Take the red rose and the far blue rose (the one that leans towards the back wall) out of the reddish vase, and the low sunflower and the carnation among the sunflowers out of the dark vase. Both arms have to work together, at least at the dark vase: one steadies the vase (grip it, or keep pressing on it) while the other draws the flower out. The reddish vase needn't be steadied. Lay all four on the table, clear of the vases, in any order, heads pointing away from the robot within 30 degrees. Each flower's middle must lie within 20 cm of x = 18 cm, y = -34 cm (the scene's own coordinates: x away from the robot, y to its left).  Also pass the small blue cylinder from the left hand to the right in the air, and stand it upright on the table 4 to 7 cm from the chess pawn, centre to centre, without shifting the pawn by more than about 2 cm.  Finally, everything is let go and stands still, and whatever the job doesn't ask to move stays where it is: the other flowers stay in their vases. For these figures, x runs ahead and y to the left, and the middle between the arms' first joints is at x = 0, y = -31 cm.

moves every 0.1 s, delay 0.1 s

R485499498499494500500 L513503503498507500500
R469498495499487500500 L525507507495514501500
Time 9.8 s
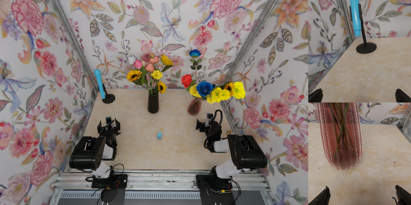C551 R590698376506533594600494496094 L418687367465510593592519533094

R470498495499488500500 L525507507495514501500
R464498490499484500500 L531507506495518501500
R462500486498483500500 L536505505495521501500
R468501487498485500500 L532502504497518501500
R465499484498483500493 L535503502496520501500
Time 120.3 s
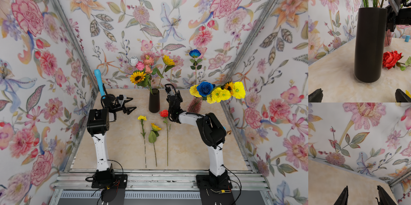C551 R540668421527504596578441481042 L459688406593500536536498407093

R534443507519528492500
R534442499518529494500
R535442492518530495500
R539441484516530499500
R543441478515530501500
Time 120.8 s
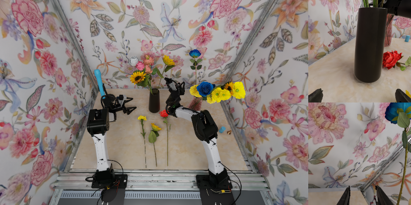C551 R550652427552481583558437449038 L459688406593500536536498407093

R535456479511522504500
R524472482508515505500
R513490487504508504500
R506495491503505504500
R504496493503503504500
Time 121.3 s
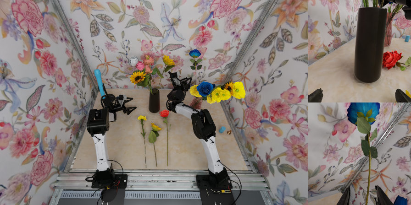C551 R558639424567473569545442433038 L459688406593500536536498407093

R503496494503503505500
R502496495503502504500
R501497496502501503500
R501500498
hold
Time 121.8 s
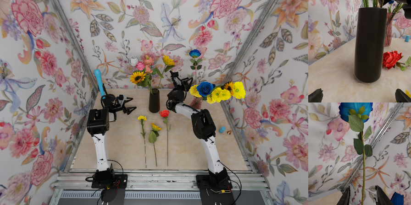C551 R560638422571474566545445430038 L459688406593500536536498407093

hold
hold
R507496508
R516492516
R521488523
R527484528
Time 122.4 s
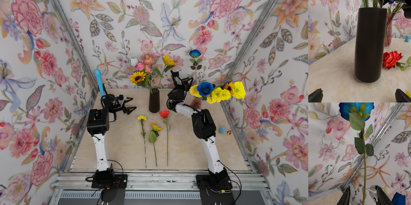C551 R563638424572475565545445429038 L459688406593500536536498407093

R524486528
R518492528499497498500
R511498525498496498500
R507502523497496498500
R503502517497497498500
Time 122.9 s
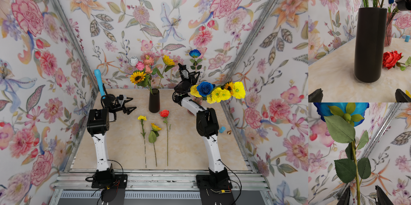C551 R572632431573474564545447428038 L459688406593500536536498407093

R500501512498497498500
R498501508499497498495
R498501506500497498495
R498500505500498499494
R499501505500498499494
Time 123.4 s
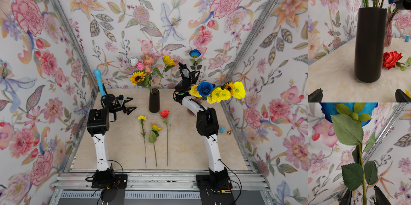C551 R573633434572475565545446429032 L459688406593500536536498407093

R500500504500499499494
R500500502500499499494
R501499501500500500494
R501498500500500500494
R500498500500500500494
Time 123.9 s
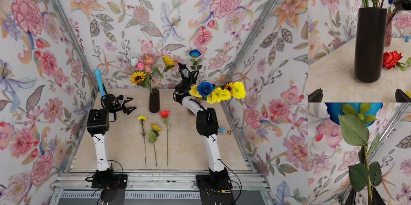C551 R573633435570474566545445430021 L459688406593500536536498407093

R500499499500500500494
R500499499500500500494
R500499499500500500494
R501499499500500500495
R501499499500500500495
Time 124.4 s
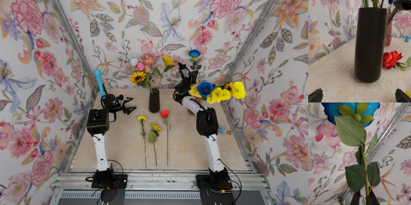C551 R573633435570474566545445430011 L459688406593500536536498407093

R501499499500500500495
R500499499500500500495
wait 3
R500499499500500500507
R498491498503500499500
R496483496505501498500
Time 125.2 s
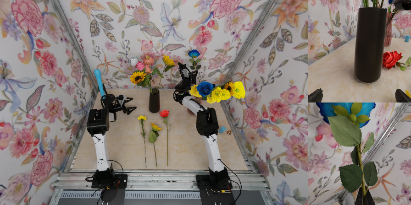C551 R573633435570474566545445430003 L459688406593500536536498407093

R494472493509501497500
R491464491512501496500
R487459487513501495500
R484457484514501493500
R478452479514501493500
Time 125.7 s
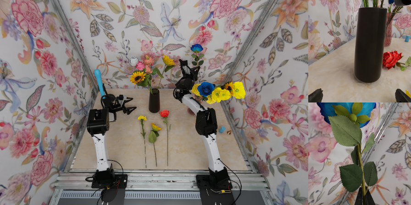C551 R573621432571465561543453423003 L459688406593500536536498407093

R475449475515500492500
R475449471514499492500
R476450470512499492500
R476452469511499492500
R476450468511498493500
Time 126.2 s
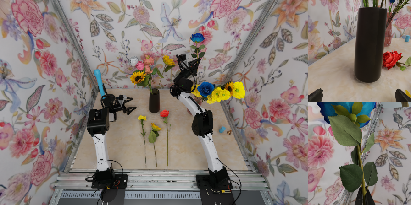C551 R565600422568449553542468415003 L459688406593500536536498407093

R475453469510497493500
R475455471508496493500
R475455471506495494500
R477454471504494494500
R481452470503493495500
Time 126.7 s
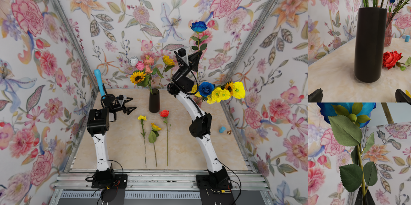C551 R558582409564439547546482413003 L459688406593500536536498407093

R486449468504493496500
R493447466504492498500
R495450468504492498500
R496465480501494498500
R495479489500496498500
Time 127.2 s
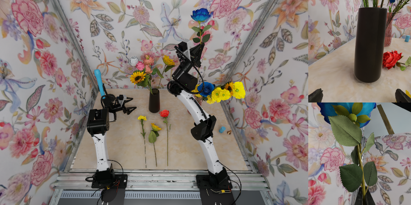C551 R555563396559435548554488417003 L459688406593500536536498407093

R493492500498498497500
R492497504497499497500
R493497502497499497500
R492499503498499497500
R491503507497499497500
